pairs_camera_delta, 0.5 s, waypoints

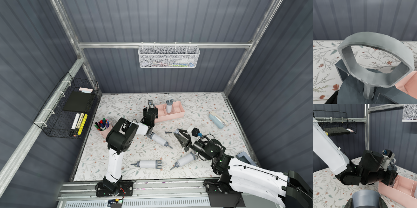R 115 152 711, -78 -50 37, 62 -60 50, 31. L -41 31 1020, 0 -54 84, 100 -2 -1, 59. Camera 900, 0 -64 -77

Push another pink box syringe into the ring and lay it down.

R: position x=+1 y=+1 z=+0 rotation rx=+0.0 ry=+0.1 rz=+0.0 grip=-11 | L: position x=+2 y=+6 z=+4 rotation rx=-1.6 ry=+0.2 rz=+1.6 grip=-31
